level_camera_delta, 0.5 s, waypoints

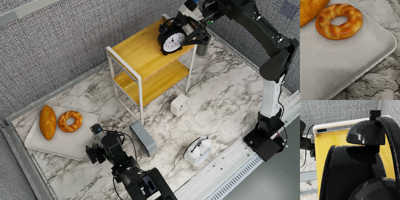R 95 665 692, -85 33 -41, -43 -1 90, 82. L -212 973 421, -60 50 63, 76 8 65, 92. Camera 1062, 0 85 53, 100 0 0

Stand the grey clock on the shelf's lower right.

R563473523499515500511 L606440493486504457494
